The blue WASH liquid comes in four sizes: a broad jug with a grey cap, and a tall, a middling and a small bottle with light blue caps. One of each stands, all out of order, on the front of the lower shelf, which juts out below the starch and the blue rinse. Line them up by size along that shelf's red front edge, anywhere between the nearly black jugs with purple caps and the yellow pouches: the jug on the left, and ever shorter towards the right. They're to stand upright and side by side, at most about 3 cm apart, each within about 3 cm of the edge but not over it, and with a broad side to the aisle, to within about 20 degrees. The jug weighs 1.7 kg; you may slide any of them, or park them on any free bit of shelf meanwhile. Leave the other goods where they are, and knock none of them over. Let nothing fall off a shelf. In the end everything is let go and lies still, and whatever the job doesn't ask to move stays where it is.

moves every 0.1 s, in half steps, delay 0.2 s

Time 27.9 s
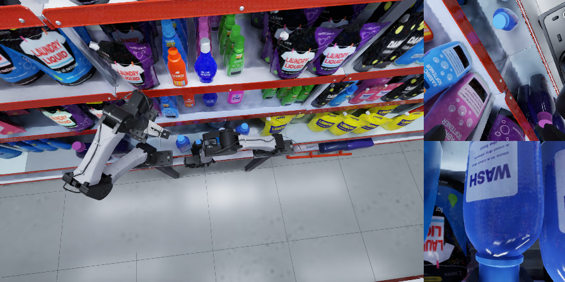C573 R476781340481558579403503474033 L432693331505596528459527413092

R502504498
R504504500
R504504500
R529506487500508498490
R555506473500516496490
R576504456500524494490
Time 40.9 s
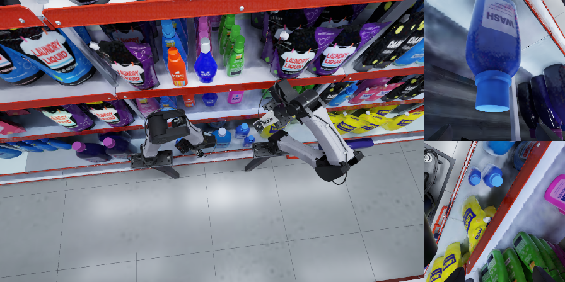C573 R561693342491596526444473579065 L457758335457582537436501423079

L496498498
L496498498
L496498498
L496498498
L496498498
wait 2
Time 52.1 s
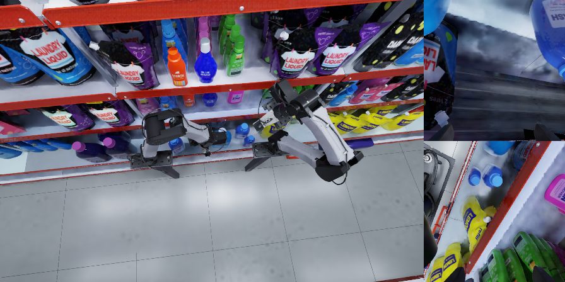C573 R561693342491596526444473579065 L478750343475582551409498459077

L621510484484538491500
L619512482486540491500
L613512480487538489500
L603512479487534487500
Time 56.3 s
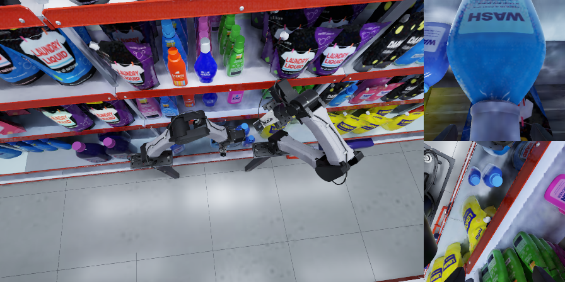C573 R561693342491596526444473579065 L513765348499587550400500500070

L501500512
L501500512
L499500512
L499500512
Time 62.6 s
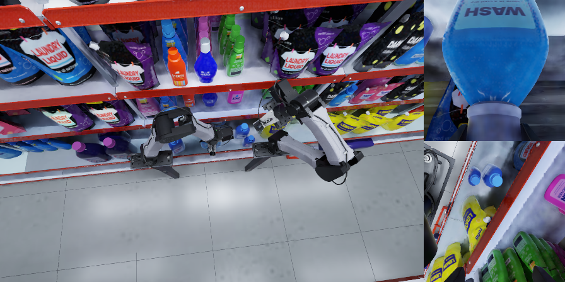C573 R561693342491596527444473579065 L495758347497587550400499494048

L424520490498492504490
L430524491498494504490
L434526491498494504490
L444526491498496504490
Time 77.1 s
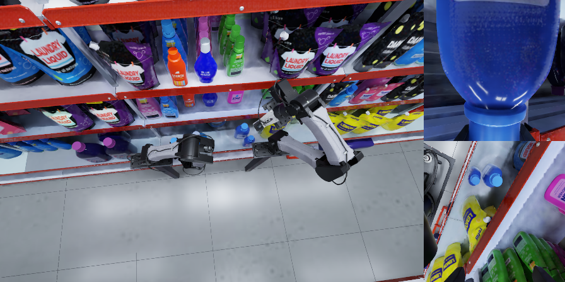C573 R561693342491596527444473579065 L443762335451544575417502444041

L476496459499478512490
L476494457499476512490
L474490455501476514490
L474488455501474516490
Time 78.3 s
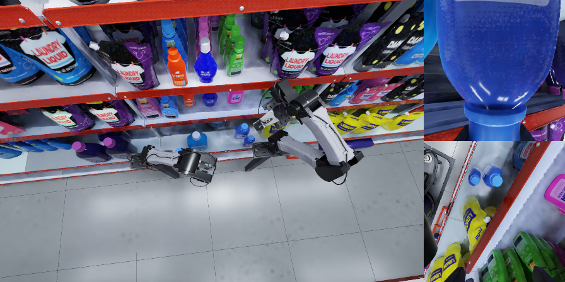C573 R561693342491596527444473579065 L452761319445545571422502438041

L546482494505524516490
L556482503507530518490
L544482506507526520490
L554488503505530518490
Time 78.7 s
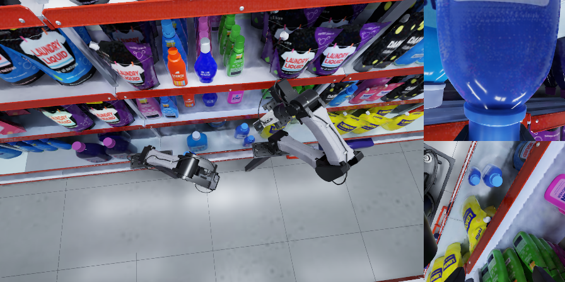C573 R561693342491596527444473579065 L463761315455546577415505447041

L562492503505532518490
L552492503503528518490
L560494503505530518490
L568494503505532518490
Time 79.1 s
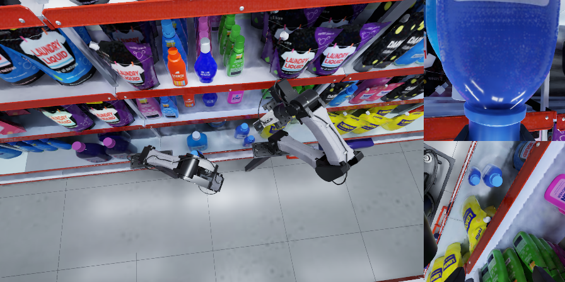C573 R561693342491596527444473579065 L474760316467544584408505461041

L560496503503526516490
L568498505503522514490
L574498510503516514490
L576500512503512514490
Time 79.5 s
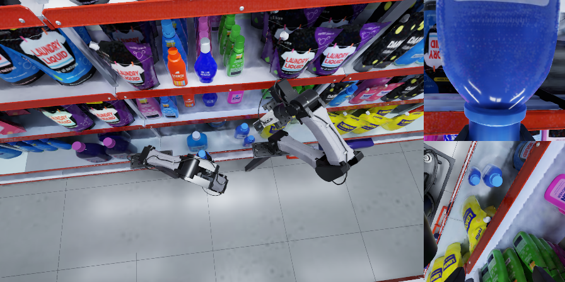C573 R561693342491596527444473579065 L485758316479542588403502476041

L581504516502506510490
L577504516502504508490
L571506514502502508490
L559508517502500504490
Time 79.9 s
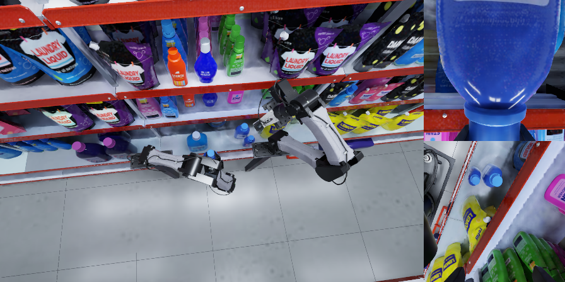C573 R561693342491596527444473579065 L497758317483542589402500481041

L545508518500500502490
L535510520500498500490
L529510517
L525510517
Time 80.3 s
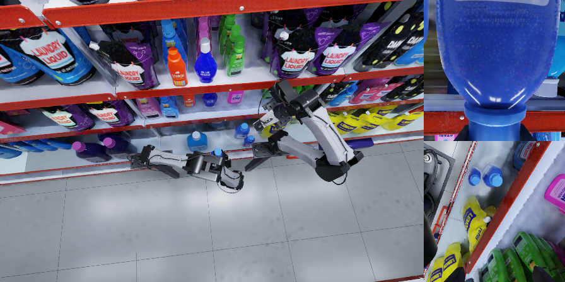C573 R561693342491596527444473579065 L506759319482543589402500480041

L519510517
L517508519
L517508521
L517508521500500494490
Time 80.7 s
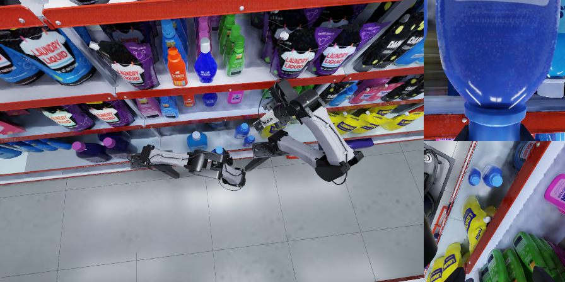C573 R561693342491596527444473579065 L507759322481542589402499479041

L519510519500500492490
L519510513498500490490
L520512507498500490490
L522512503499502488490
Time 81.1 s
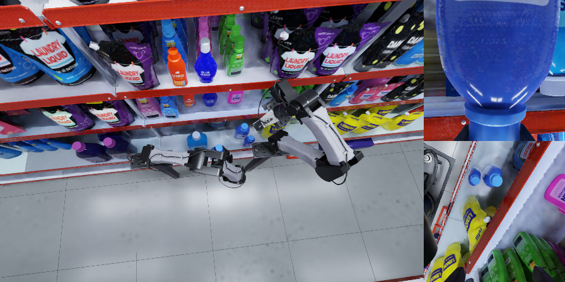C573 R561693342491596527444473579065 L507759325479541589402496479041

L522512501499500488490
L522512501499500488490
L522512501499500488490
L522510501499500488490
L520508501498500490490
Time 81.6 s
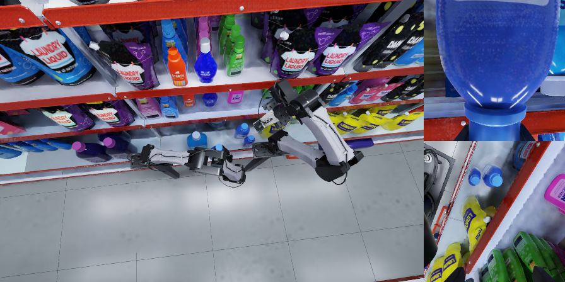C573 R561693342491596527444473579065 L507759325479541589402496479041

L516508501500502492490
L508506500
L502504500
hold
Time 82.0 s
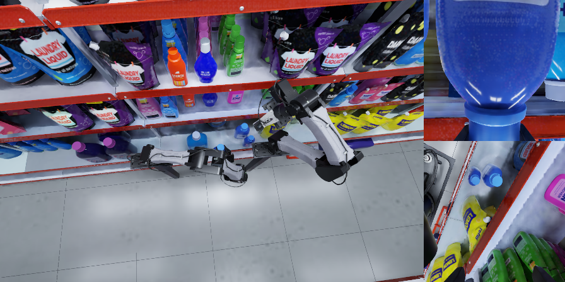C573 R561693342491596527444473579065 L510760325481543588402501479041

hold
hold
hold
hold
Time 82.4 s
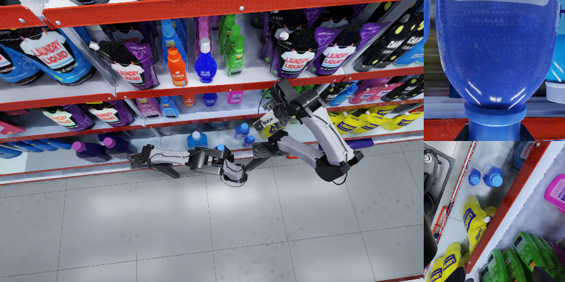C573 R561693342491596527444473579065 L510761325481543589402501479041

L509502518500504498490
L518506539500508496490
L513506555500506496490
L503498562
L503486552500500496490
L510476539500502494490
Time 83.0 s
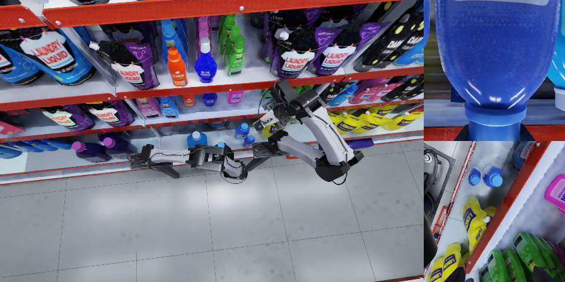C573 R561693342491596527444473579065 L510763331482542589402499480041

L523470529501504488490
L525468527501504486490
L524464531501504484490
L526462535501502484490
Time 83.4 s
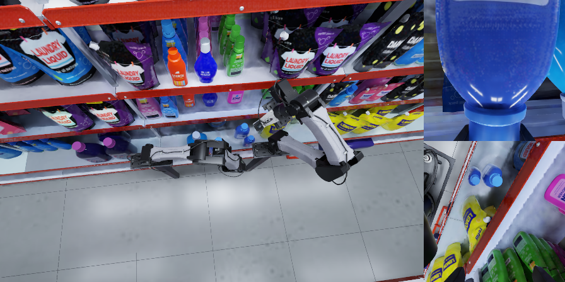C573 R561693342491596527444473579065 L507766338479542589402495480041

L529460525501502484490
L527462521503502484490
L525464517503502484490
L521464517503502484490
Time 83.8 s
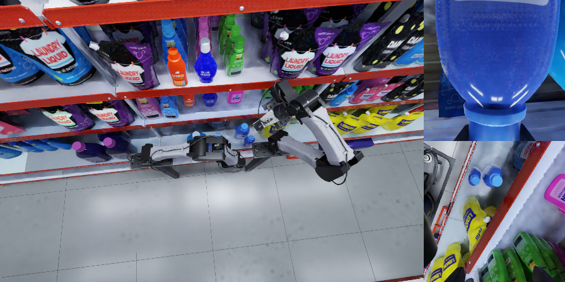C573 R561693342491596527444473579065 L506766342479542588402494479041

L521462517503500484490
L521466515503500484490
L523470511503500484490
L524474509503502484490
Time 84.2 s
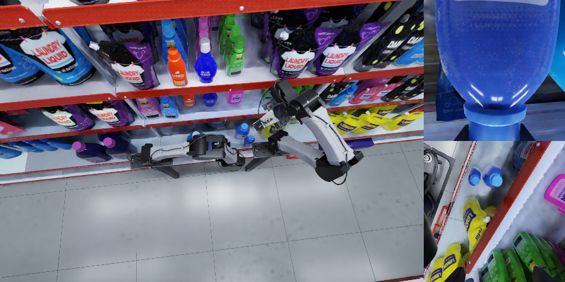C573 R561693342491596527444473579065 L505767344478543588403493479041

L522474507503502484490
L522474507503502484490
L522474507503500484490
L522474505503500484490
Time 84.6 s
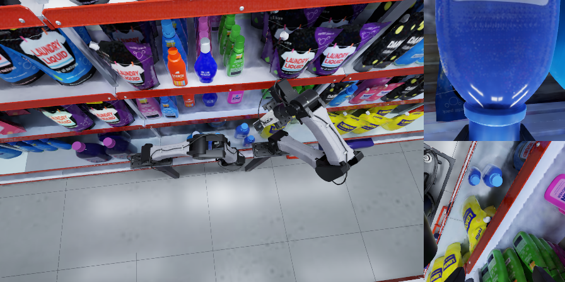C573 R561693342491596527444473579065 L505767345478542588402494479041

L522474505503500484490
L522474505503500484490
L520476505503500484490
L518476503503500488490
L514482503502500492490
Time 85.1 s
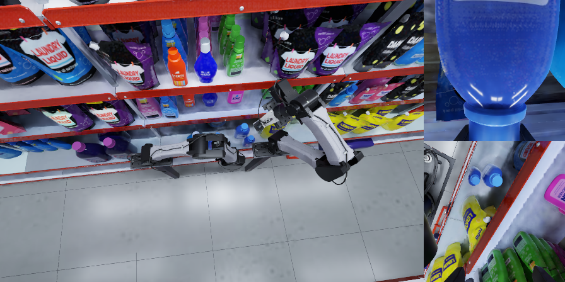C573 R561693342491596527444473579065 L506767345479542588402496479041

L508490502
hold
hold
hold
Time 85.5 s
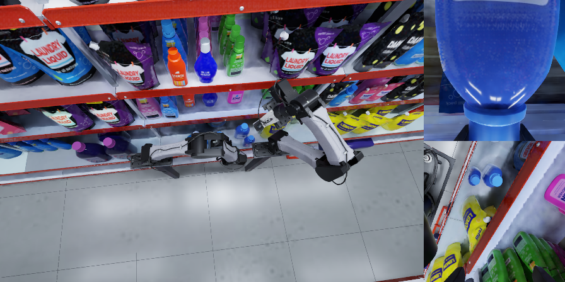C573 R561693342491596527444473579065 L508764345481543588402500479041

L498506500
L496512500
L494518500
L492522500
L490526500
L486530499
L482536497498500502490
L476542495496498504490
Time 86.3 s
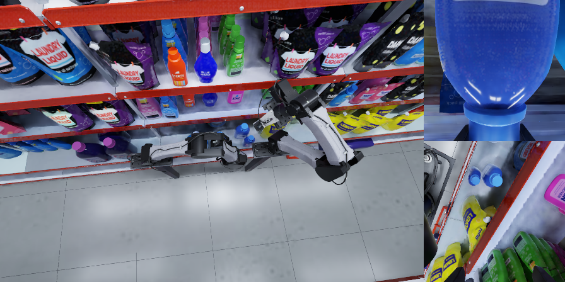C573 R561693342491596527444473579065 L508764345481543588402501479041

L472546495494498506526
L472550493494498508526
L481530485494498508531
L485520471490496506508
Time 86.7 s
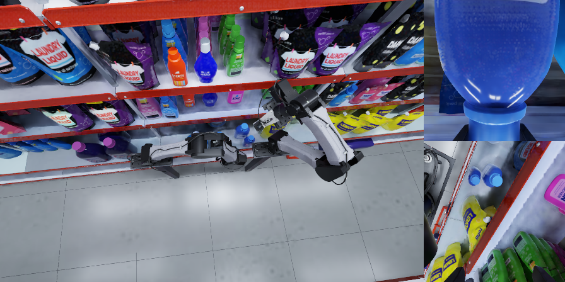C573 R561693342491596527444473579065 L508764346483542589402503480053

L492500462488494505500
L500480456488494503500
L503466438484494501500
L496464426480492501500
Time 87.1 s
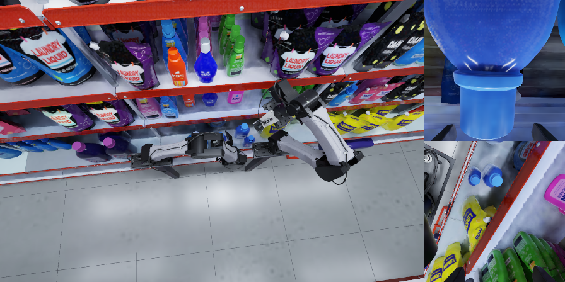C573 R561693342491596527444473579065 L509760346483537591402502481072

L485486431480490503500
L461490444470482503500
L438490455458474502500
L430488459454472502500
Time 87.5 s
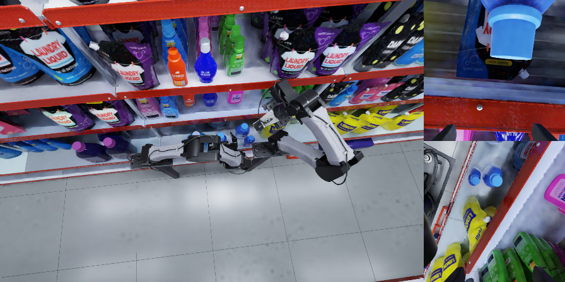C573 R561693342491596527444473579065 L514748340487536593402507484072

L424486462450472500500
L418496464448472499500
L411504468446472501500
L411504472444474501500
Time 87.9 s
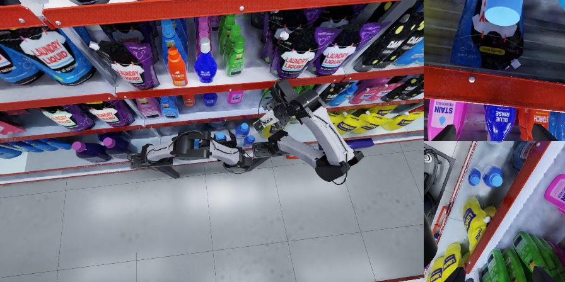C573 R561693342491596527444473579065 L509735338485546588403512478072

L413502470444478501500
L411502468442480501500
L436522465450486506500
L436524465448486503500
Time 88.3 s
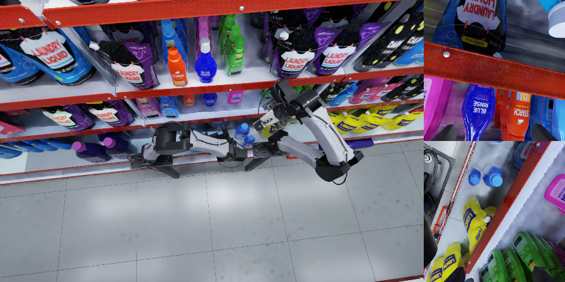C573 R561693342491596527444473579065 L499724339482558580406515468072

L430526463446488503500
L418514464442488499500
R488514505500496496500 L420504464440488493500
R475526511502492492500 L422504460440490491500
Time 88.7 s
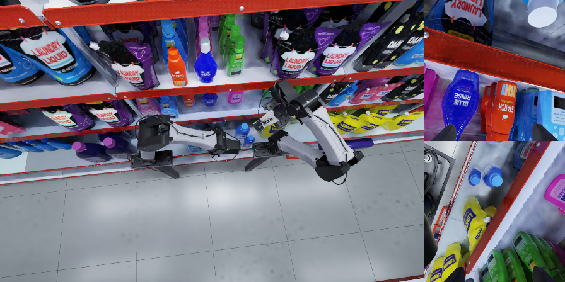C573 R561693342491596527444473579065 L489717340482567572409516462072

R467540514503488488500 L422510456440492493500
R473532521504496490500 L448530453446498499500
R465540526509500488500 L452532450446500497500
R455550528511498487500 L451530448444500493500
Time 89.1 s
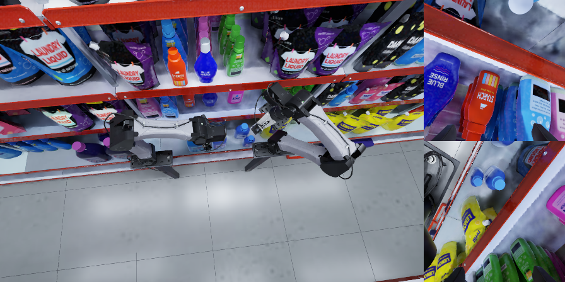C573 R558697341494597525437477574065 L476708341485577562413520455072

R443566527511494483500 L436518449442498489500
R457548528511500489500 L458520450448500489500
R457548526514502491500 L463524444448504489500
R455554520515500489500 L459528440446504489500
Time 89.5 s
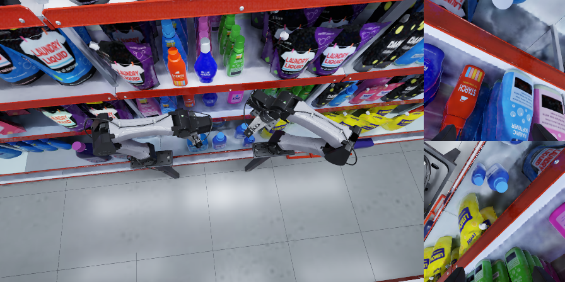C573 R552705343502597525429484569065 L465703341489584554416521450072

R449572514515496485500 L447520439445502483500
R461556514513500489500 L471522440451504484500
R461556514514500491505 L483526439453508486500
R459558510516498493505 L493532438453510486500
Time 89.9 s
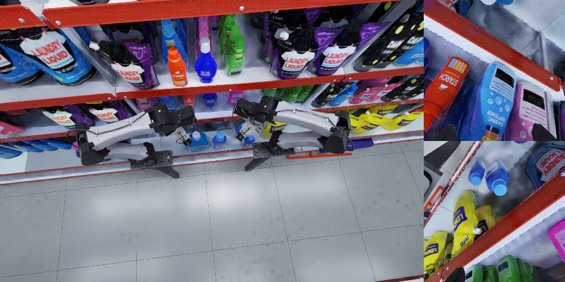C573 R546714344510595528425488565065 L454699340493588547420523445072

R458576504517494485500 L487526439453508482500
R470560505513498489500 L501526444457510482500
R470558509516498493500 L521530449461512486500
R468562508518496495500 L538536456462514490500
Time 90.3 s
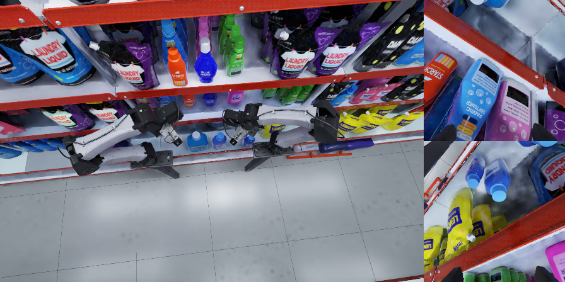C573 R540724343517593533421493561070 L445697337497591541423524441072

R468582502519492487500 L544536460464512490500
R478562503515494489500 L546534462466510490500
R482562509518496493506 L546534464467510488500
R485568513520494493506 L544530466471508489500
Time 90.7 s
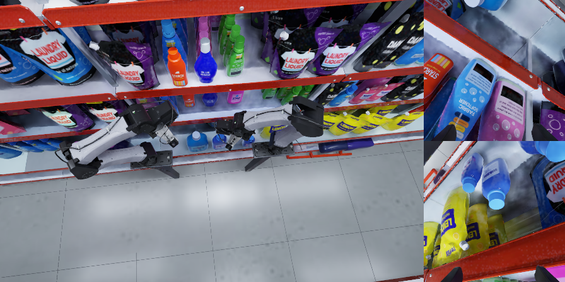C573 R536735342522590538418496556070 L443697336498592539422523442072

R491588512523492485500 L542522470475508487500
R495564512519494489500 L537512476481506483500
R499560520520494493500 L531506480485504483500
R509564526524492493500 L525504483489504487500
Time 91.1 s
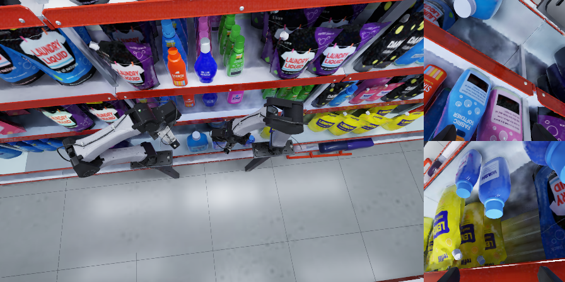C573 R534746342526585545415499552075 L445700334497595532421517442072

R523582529527490485500 L517504487490502492500
R521560523523492487500 L510502491494502494500
R522548531525492489500 L506502494
R526542537526492491500
